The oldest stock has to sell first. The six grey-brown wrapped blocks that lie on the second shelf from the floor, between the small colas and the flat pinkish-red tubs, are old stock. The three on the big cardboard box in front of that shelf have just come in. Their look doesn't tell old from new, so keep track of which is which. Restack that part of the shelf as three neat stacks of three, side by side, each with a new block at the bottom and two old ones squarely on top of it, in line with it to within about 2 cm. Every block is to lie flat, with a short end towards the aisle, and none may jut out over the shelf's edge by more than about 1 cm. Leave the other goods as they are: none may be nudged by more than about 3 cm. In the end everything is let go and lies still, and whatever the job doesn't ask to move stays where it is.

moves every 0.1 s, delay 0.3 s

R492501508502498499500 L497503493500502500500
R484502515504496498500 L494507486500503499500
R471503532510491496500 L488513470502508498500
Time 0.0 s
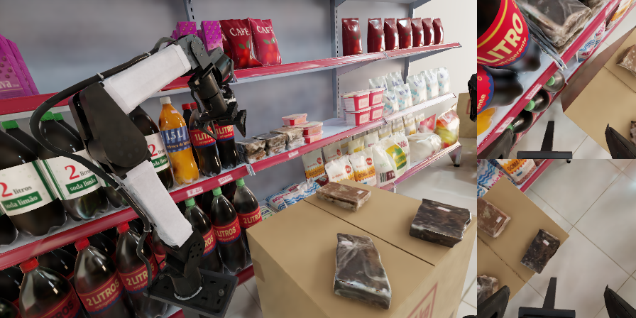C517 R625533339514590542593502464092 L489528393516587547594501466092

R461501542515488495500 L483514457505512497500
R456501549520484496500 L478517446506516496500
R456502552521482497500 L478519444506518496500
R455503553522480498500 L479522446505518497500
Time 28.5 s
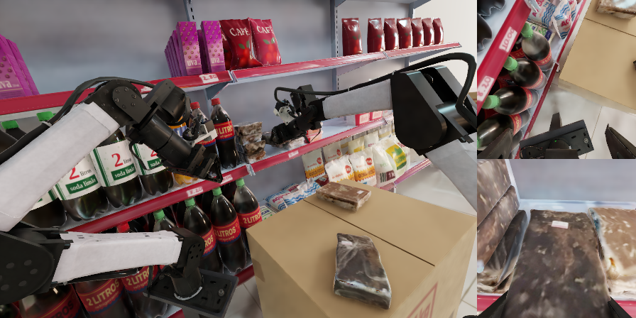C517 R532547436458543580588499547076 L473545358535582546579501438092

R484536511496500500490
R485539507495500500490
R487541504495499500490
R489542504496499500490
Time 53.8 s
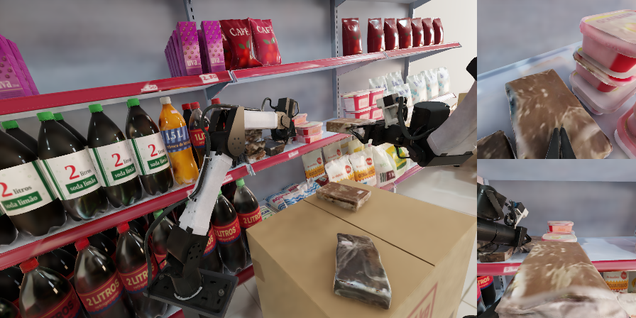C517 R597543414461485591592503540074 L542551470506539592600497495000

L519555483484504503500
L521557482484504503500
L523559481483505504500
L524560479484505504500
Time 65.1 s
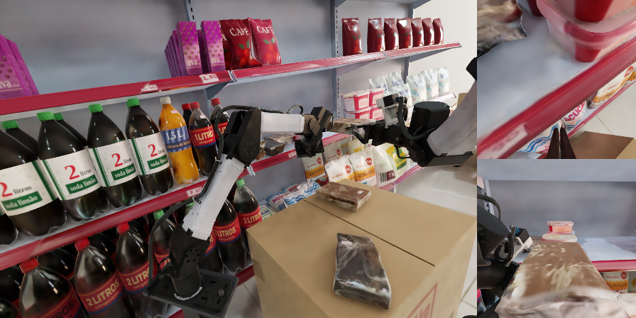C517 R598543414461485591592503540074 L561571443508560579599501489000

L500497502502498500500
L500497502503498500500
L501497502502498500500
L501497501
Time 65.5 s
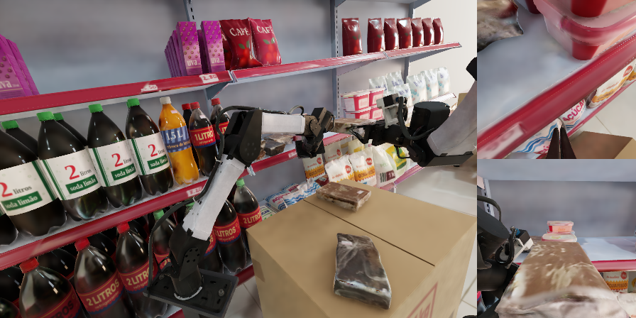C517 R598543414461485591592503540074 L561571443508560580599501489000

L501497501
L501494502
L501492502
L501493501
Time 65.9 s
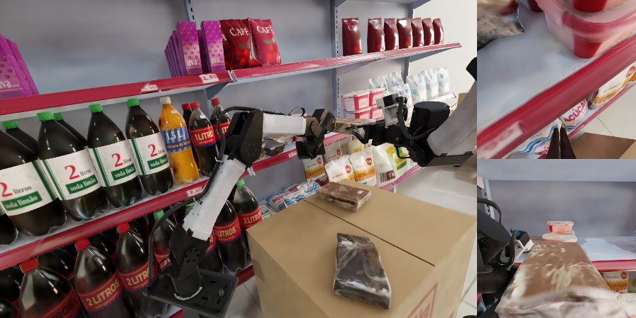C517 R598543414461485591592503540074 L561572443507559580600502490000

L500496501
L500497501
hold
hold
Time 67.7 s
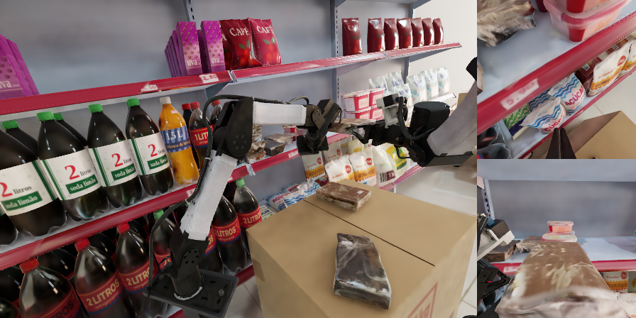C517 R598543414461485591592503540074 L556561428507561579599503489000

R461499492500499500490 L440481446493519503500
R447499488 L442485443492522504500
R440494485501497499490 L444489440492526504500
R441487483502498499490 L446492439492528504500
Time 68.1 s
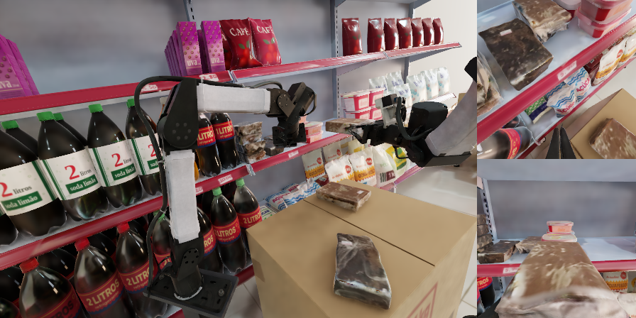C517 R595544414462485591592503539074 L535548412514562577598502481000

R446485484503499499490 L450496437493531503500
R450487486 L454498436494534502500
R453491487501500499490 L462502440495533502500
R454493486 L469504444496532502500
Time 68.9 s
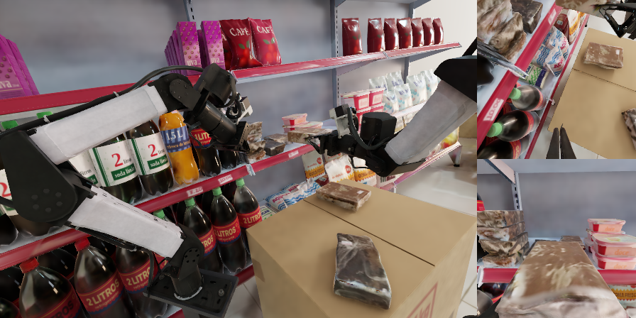C517 R558545410453487588588503547074 L500537375546569555577500436000

R489488491 L500513489497509502500
R493488491 L499512492498506502500
R496488491 L500511494498505501500
R496487491503499500490 L499511495498504501500
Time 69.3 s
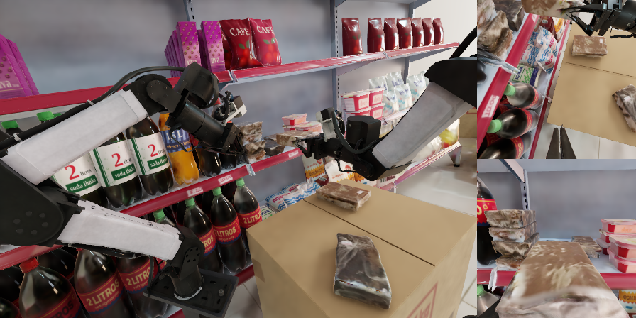C517 R549545408453487588588503547074 L497536369554569549567500426000

R496488491503499500490 L499511495498503501500
R495487491503498500490 L499511495498503501500
R495487491503498500490 L500508496
R496488491503499500490 L500504498
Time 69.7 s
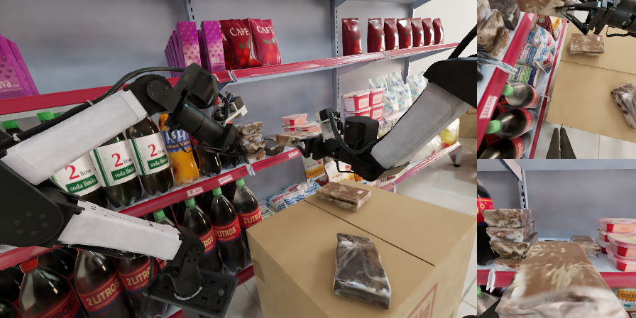C517 R549545409455488588589503546074 L497536368554569548566500425000

R496492492 L500502499
R498499495
R500505499
R501505500
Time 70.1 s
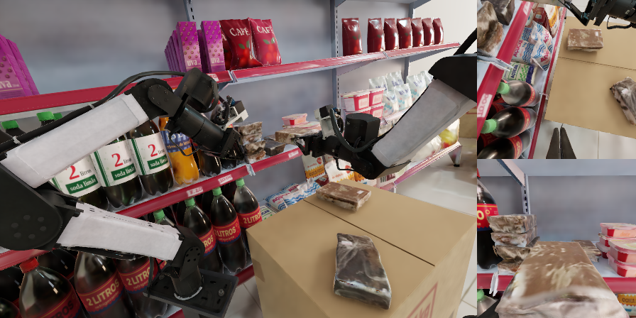C517 R547541407454484587588502547074 L497539367554571545564499423000

R501502501
R501502501
R501502501
R501502501
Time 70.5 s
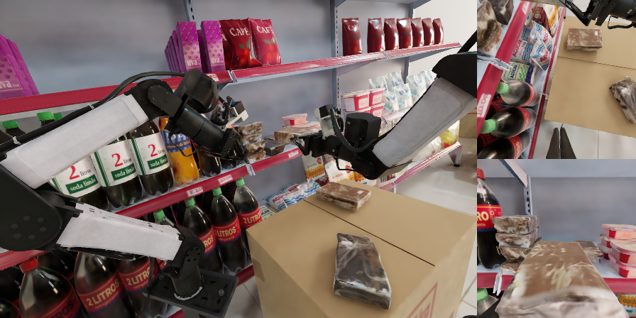C517 R547541406454485587588502547074 L497539367555571545564499423000

R501503502
R501503502
R501503501
R501503501
R501503501
R500503501
R500503501
R501503501
R500503501
R500503501
R500502501
R498502506
R495502511
R489500523
R483493534
R478485542
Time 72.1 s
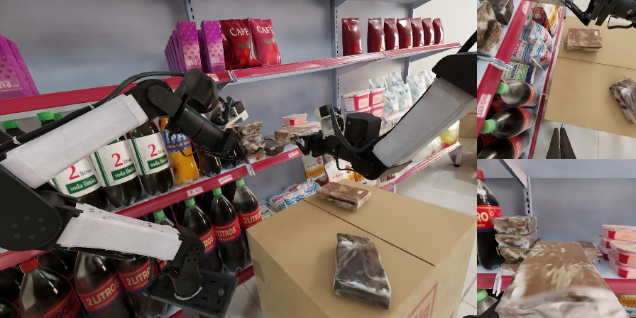C517 R547542406454485587588502547074 L497539367555571545564499423000

R474481542503499500490
R473483543503499500490
R473487542503499500490
R473490542504499501490
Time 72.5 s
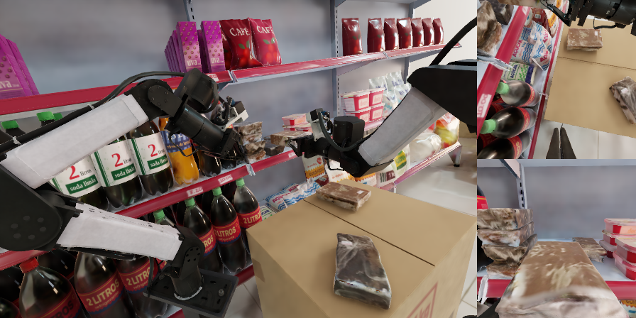C517 R543545417454488588589502546074 L497539367555571545564499423000

R474493541503500501490
R475494537
R477493533
R480492527504499501490
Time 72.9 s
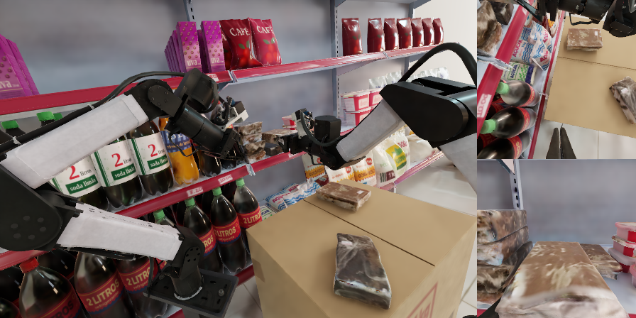C517 R536545431454488588588502547074 L497539367555571545564499423000

R483491523504499501490
R487494515504499501490
R489497510503499500490
R491503505
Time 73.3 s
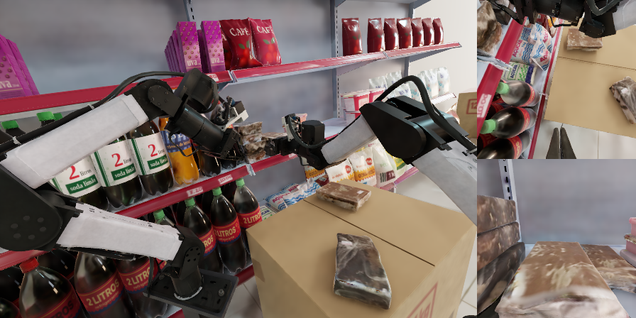C517 R530549442454488588589502546074 L497539367555571545564499423000

R491509503
R492512502
R492514502
R492514502
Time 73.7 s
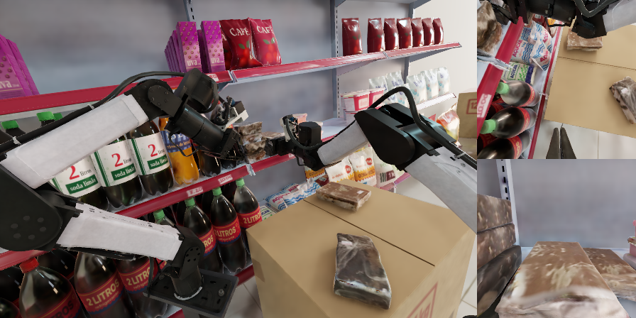C517 R529549445454485588589501546074 L497539367555571545564499423000

R492514502
R492514502
R492514502
R492514502
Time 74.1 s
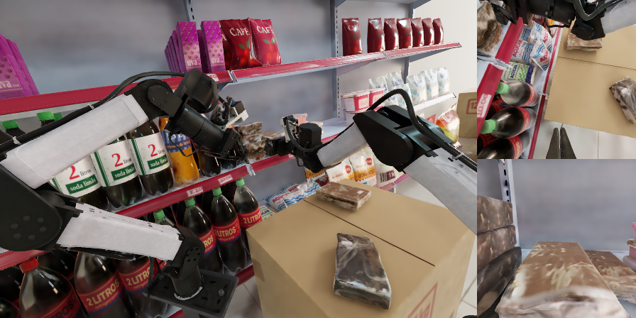C517 R529549445454483587589501546074 L497539367555571545564499423000

R493514502
R494514501497499499490
R495513500497499499490
R496513500497499499490
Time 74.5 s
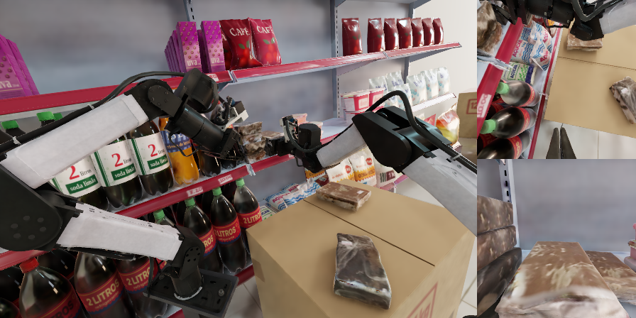C517 R528549445454482587589501546074 L497539367555571545564499423000

R497513500497499499490
R497512500497499499490
R497512500497499499490
R497512500
R498511500
R499511500
R499510501
R504501503498500499518
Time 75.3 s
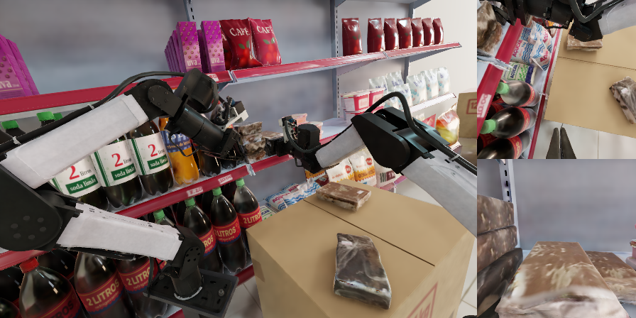C517 R527549445454482587588501547074 L497539367555571545564499423000

R509492505498500499518
R509488504499500499516
R509484502
R513484500
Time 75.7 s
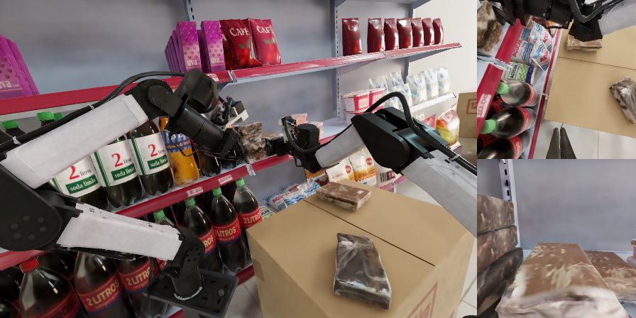C517 R527549446454484587588502547082 L497539367555571545564499423000

R516483498
R522483492
R526484486500500499500
R528480478497500498500
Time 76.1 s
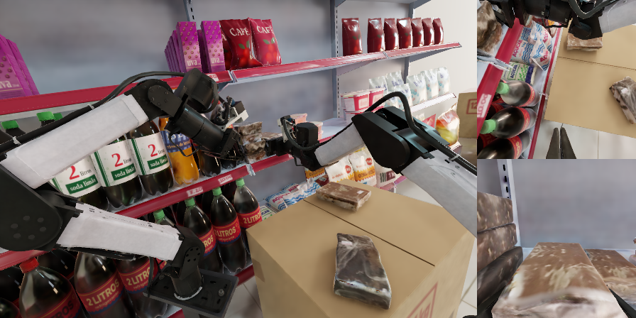C517 R527549446454486587588502547091 L497539367555571545564499423000

R532457473499502499500
R534452470495502498500
R533450469493502496500
R532450471493502494500
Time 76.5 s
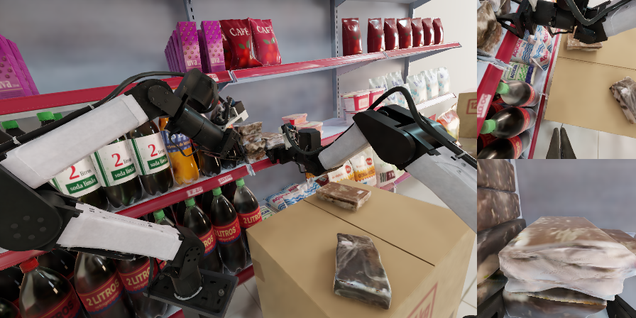C517 R528559441451498587587501549091 L497539367555571545564499423000

R530450474493502494500
R524453481496502495500
R518455488498502497500
R512454494503503499500
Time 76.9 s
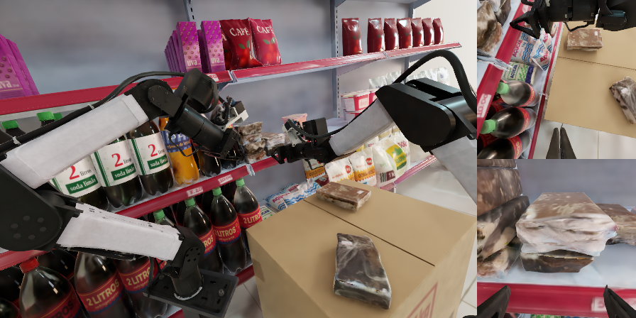C517 R533560432452522585587503549091 L497539367555571545564499423000

R507447499507503502500
R508440502511503504500
R508440502511503504500
R509443501511503504500
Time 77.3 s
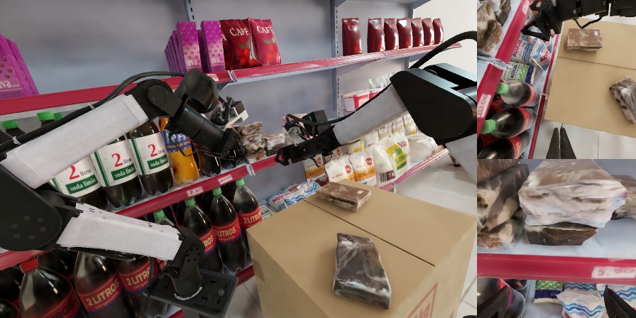C517 R535564427454539580587503549091 L497539367555571545564499423000

R510443502511504504500
R511444502511504504500
R511444502511503504500
R510447501510503504500
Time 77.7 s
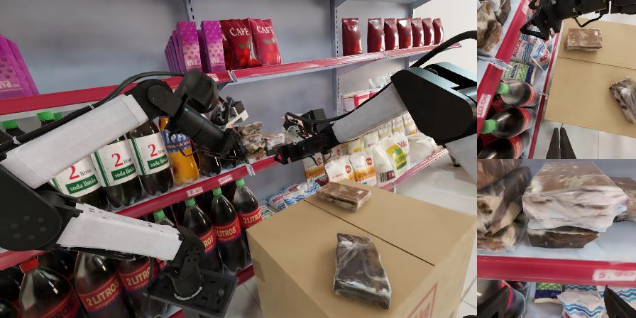C517 R534563427454539580587503549091 L497539367555571545564499423000

R509457500508502504500
R506474500505502503500
R505493501
R505505502
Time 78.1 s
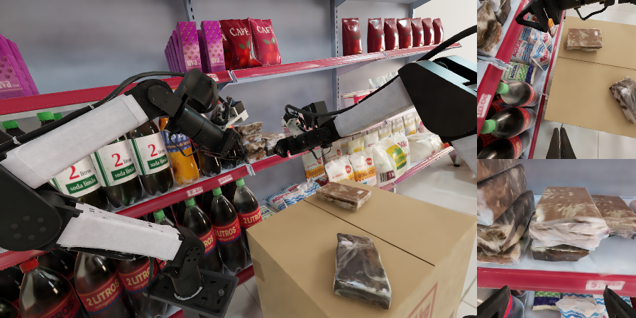C517 R535553427454533582587501549091 L497539367555571545564499423000

R504507502
R503507502
R501507501
R500507501
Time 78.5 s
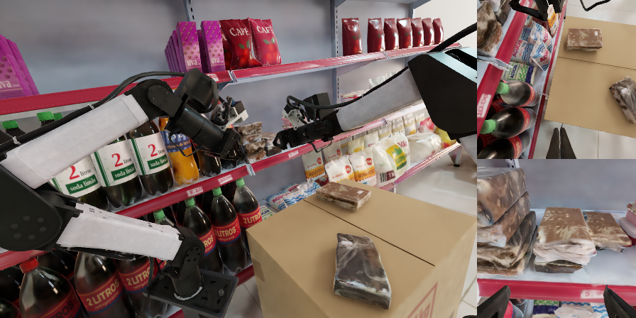C517 R535547427454528584588501548091 L497539367555571545564499423000

R500507500
R500507500
R500507500
R500507500
R500507500
R500507500
R500507500
R500507500
R500506500
R500506500
R496510502
R491513504
R487520510499502499500
R484523515
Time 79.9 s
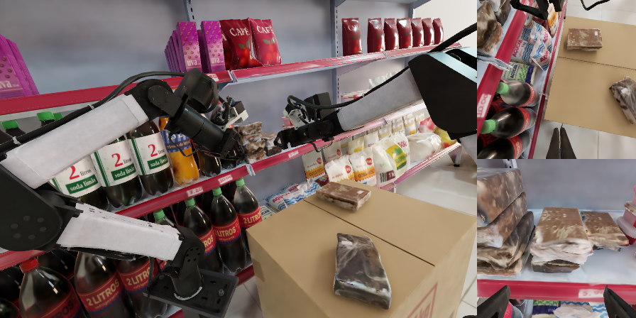C517 R536547427455528584588501547091 L497539367555571545564499423000

R481518520501502500500
R478507522503502501500
R478493522504501502500
R479486522505500502500
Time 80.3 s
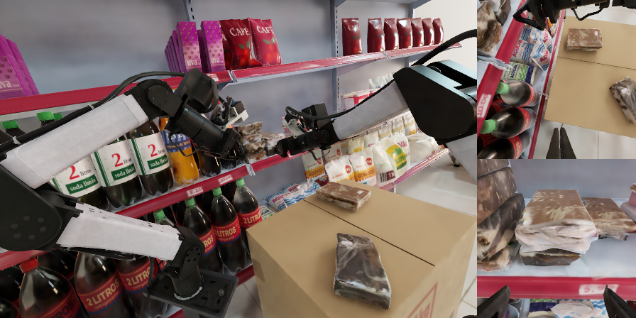C517 R536558431457532584589501545091 L497539367555571545564499423000

R480485521504500502500
R500500500500500500500
R500500500500500500500
R500511491496499499500
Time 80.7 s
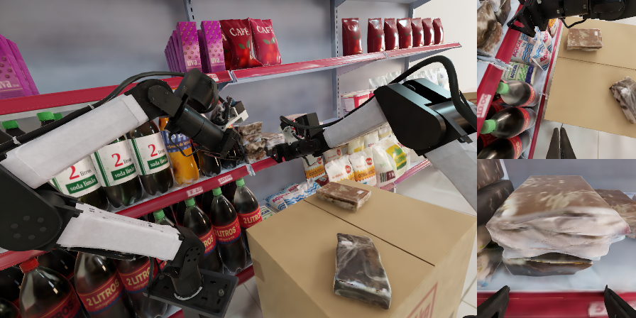C517 R532563436458533585590502544091 L497539367555571545564499423000

R497503493497499499500
R497503493497499499500
R497501492497499499500
R497500490497499499500
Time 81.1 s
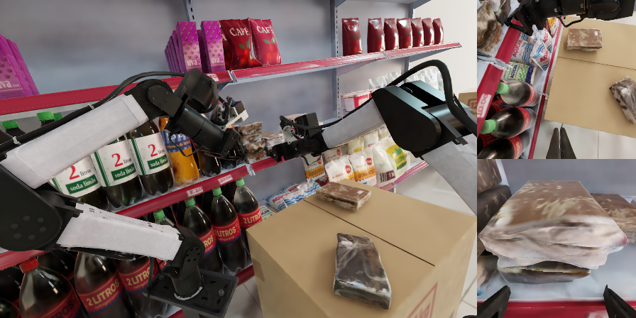C517 R532562438458530586590501543091 L497539367555571545564499423000

R496496487497499499500
R494491485497499499500
R493488485
R493483486500498499500
R492479488
R491475489503498500500
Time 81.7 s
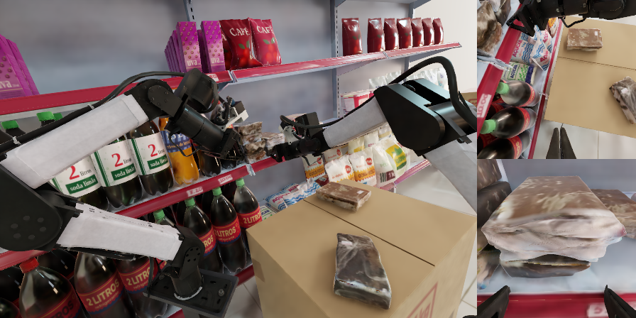C517 R533564436459534585590503543091 L497539367555571545564499423000

R490473490504498500500
R490473490504498500500
R490472491504498500500
R491471491505498501500
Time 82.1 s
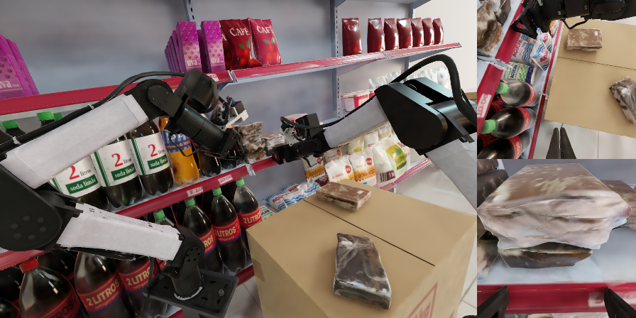C517 R533565435459535584590503543091 L497539367555571545564499423000

R491471491505498501500
R491471492505498501500
R492472494505498501500
R495482497503499500500
